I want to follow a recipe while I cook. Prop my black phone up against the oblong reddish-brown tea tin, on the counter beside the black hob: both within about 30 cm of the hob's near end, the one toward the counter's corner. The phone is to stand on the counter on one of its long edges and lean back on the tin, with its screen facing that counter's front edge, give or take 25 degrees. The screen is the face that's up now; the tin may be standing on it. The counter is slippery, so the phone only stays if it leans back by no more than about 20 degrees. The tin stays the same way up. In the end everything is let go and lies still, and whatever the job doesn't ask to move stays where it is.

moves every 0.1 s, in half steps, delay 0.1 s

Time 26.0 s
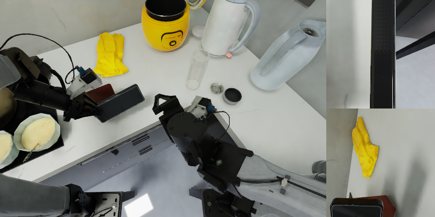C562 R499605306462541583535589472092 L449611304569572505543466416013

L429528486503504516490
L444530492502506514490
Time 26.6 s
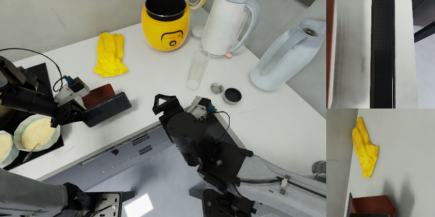C562 R499605306462541583535589472092 L437618303565576506543469415013

L469522497499500508490
L471522497499500508490
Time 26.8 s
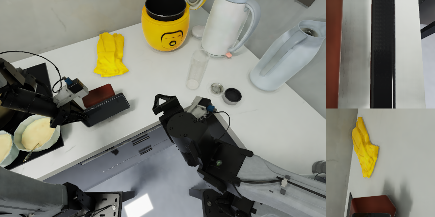C562 R499605306462541583535589472092 L436619303564577506543471415013

L471522497497500509490
L473522497497500509490
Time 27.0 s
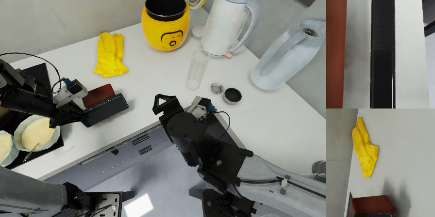C562 R499605306462541583535589472092 L434620303564577507544471415013

L473522497497500509490
L477518496499500506490
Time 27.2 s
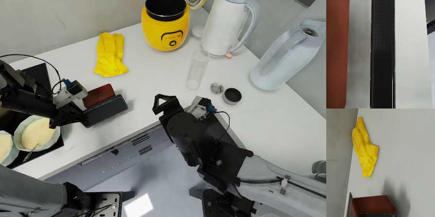C562 R499605306462541583535589472092 L433621303563577506544471415013

L481514495499500506490
L485510495499500506490
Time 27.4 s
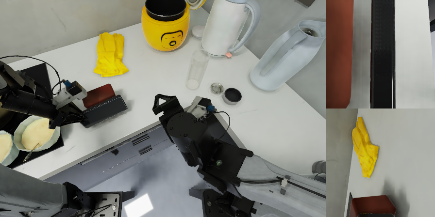C562 R499605306462541583535589472092 L433622303563578506544472415013

L485508495497500507490
L487508494497500505490
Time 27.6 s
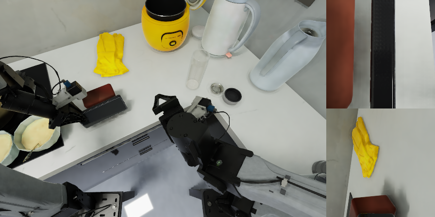C562 R499605306462541583535589472092 L433622303563578507544472414013

L487508494497500505490
L489508496
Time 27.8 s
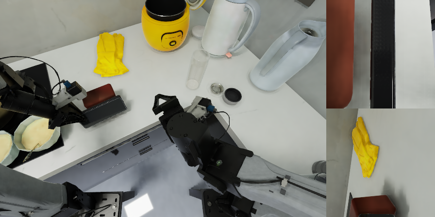C562 R499605306462541583535589472092 L432622303562578506544472414013

L491506497
L496502499
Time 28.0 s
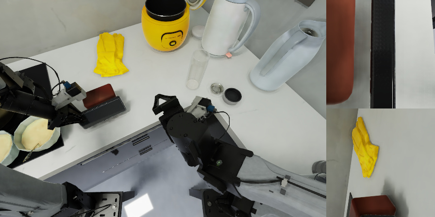C562 R499605306462541583535589472092 L431623303562579506544472415013

hold
hold
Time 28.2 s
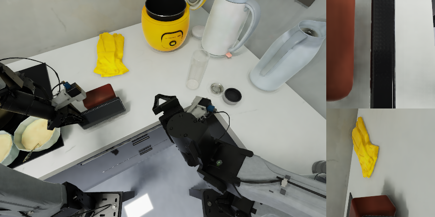C562 R499605306462541583535589472092 L431623302561579505544472415013

hold
L497502505500498500490
L494506509500496502490
L492510514500494502490
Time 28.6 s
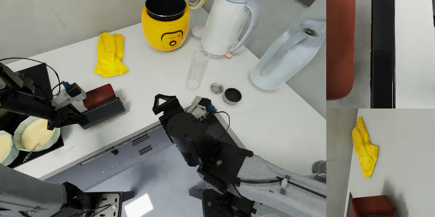C562 R499605306462541583535589472092 L431624303561579505544472415013

L494510513500492500490
L495508509498492500490
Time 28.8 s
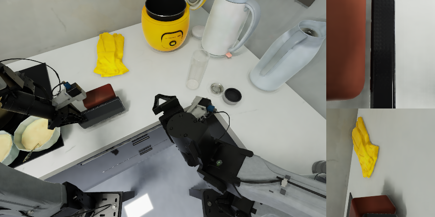C562 R499605306462541583535589472092 L430625304560580507545473415013

L499506504498494498490
L502506502
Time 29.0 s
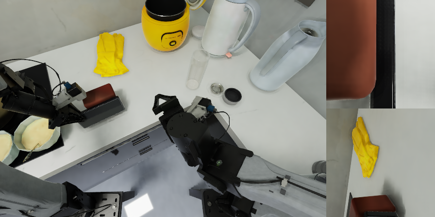C562 R499605306462541583535589472092 L430625304560580507546474415013

L502508500
L504510499
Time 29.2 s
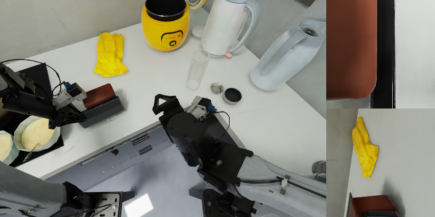C562 R499605306462541583535589472092 L429626304560580507546473415013

L504512497498496498490
L505512495495496497490
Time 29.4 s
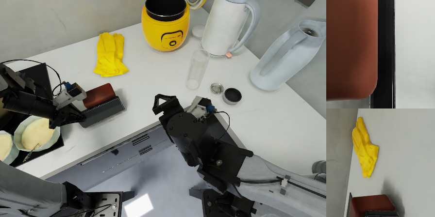C562 R499605306462541583535589472092 L429626305559580508546474415013

L507514493493496497490
L508514490493496495490
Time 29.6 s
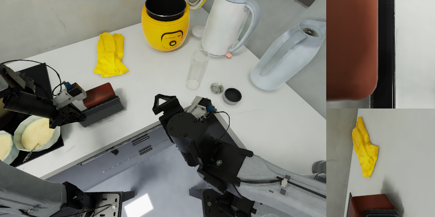C562 R499605306462541583535589472092 L429627305559580508546475415013

L508516490493496495490
L510516488493496495490
